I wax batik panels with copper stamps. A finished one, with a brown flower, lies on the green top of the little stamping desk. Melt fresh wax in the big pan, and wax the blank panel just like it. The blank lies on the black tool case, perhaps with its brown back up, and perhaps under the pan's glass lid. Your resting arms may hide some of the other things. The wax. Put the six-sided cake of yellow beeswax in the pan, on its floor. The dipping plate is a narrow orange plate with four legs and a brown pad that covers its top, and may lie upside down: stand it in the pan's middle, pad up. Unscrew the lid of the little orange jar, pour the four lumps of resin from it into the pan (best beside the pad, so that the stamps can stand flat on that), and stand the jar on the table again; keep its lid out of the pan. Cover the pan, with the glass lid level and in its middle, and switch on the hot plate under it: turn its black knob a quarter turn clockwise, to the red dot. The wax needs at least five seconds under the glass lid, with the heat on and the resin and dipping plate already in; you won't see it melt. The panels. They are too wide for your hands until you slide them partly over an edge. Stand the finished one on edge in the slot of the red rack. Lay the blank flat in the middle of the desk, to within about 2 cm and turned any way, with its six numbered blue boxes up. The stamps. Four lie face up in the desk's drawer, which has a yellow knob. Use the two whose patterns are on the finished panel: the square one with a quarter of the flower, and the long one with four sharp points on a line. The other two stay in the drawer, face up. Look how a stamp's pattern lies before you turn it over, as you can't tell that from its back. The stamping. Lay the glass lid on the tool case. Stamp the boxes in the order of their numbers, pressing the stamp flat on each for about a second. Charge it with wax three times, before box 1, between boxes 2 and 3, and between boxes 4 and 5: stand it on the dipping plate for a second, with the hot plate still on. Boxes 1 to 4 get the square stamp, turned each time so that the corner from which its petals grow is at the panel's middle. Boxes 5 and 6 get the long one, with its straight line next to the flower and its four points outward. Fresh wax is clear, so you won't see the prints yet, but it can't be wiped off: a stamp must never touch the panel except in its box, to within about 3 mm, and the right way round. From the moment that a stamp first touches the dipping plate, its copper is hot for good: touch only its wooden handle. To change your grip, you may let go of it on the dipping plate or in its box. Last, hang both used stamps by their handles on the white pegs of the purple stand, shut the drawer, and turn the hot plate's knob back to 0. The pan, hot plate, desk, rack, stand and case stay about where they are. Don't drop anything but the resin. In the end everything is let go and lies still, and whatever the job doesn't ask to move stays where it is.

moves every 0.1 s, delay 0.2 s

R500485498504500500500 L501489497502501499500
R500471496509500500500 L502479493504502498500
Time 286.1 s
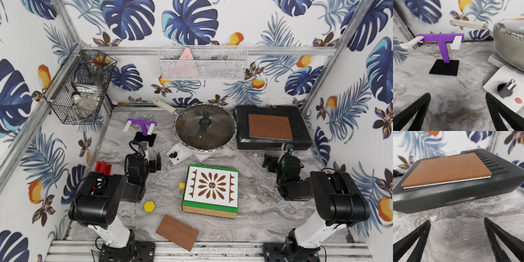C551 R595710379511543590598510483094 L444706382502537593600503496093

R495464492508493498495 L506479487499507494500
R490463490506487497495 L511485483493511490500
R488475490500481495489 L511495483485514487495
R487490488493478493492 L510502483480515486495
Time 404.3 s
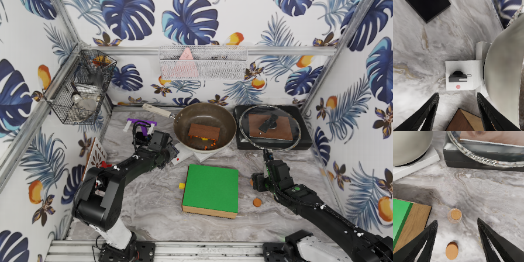C551 R569701351495574567600502506069 L470707379520581554571450549064

R514449556506527500500
R516455551506526500500
R517460546506524499500
R519462547506524499505
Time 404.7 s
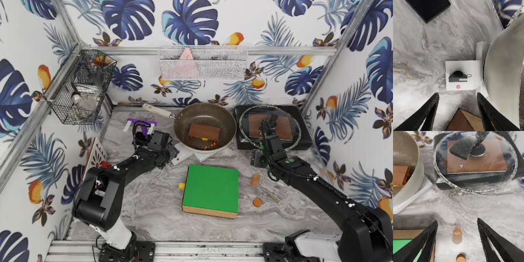C551 R570687367510575566599501484069 L470707379520581554571450549064

R520463548506524498505
R520466546507523498500
R520469546507524498500
R521471546506525497500
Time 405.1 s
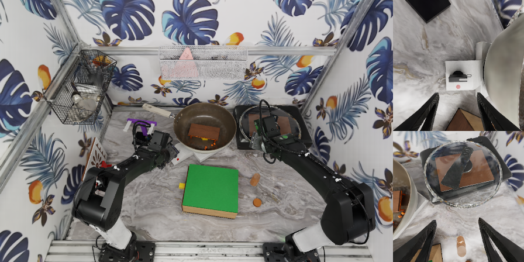C551 R573680380524576560594498465074 L470707379520581554571450549064

R519474540507522497500
R519481540508521497500
R519486537509519497500
R516486535510516498500
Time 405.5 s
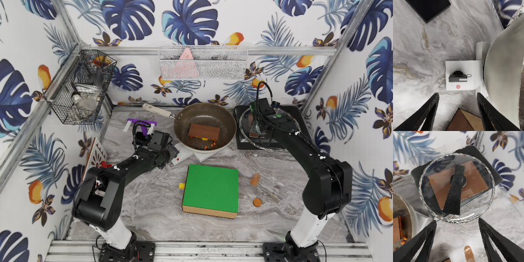C551 R577676392536576554585496448074 L470707379520581554571450549064

R514490532511511499500
R511492529511507499500
R510491531513505500500
R507489533514504500500
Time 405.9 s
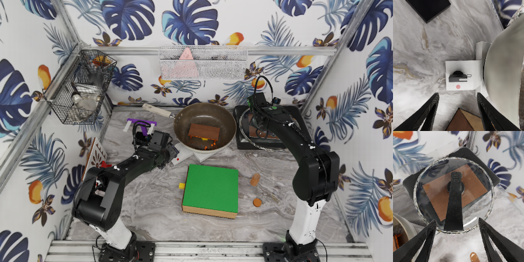C551 R579678399543576549579495439074 L470707379520581554571450549064

R506487533514503500500
R504484529513503500500
R505485525512503500500
R506486522511503499500
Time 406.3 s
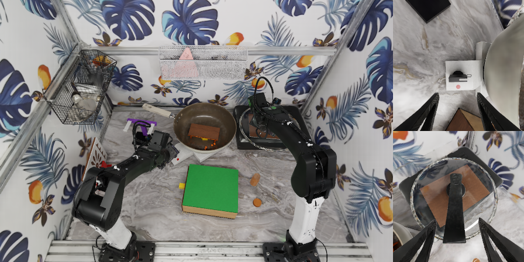C551 R581681402543575549578496438074 L470707379520581554571450549064

R508488520510503499500
R509491519509503498500
R509492518508503498500
R507492517508503498500
